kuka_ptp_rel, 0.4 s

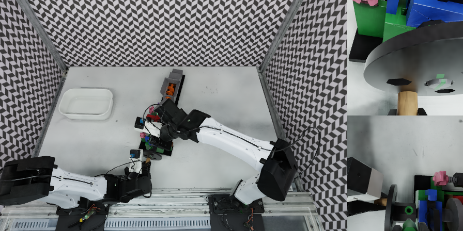R joints 52 87 71 -40 -16 -23, 204 31 174, 11 59 -80, 98 -17 0, 12. L joints -83 79 18 9 -47 -60, 153 63 40, 77 -34 -54, -23 -94 25, 16. Camera -119 -39 880, 52 -1 -85, -1 -100 1

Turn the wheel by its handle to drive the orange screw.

R: GRIP(0.0)
L: PTP_REL {A1 0.63, A2 -4.10, A3 -1.12, A4 -2.42, A5 0.35, A6 0.72}
L: GRIP(0.0)
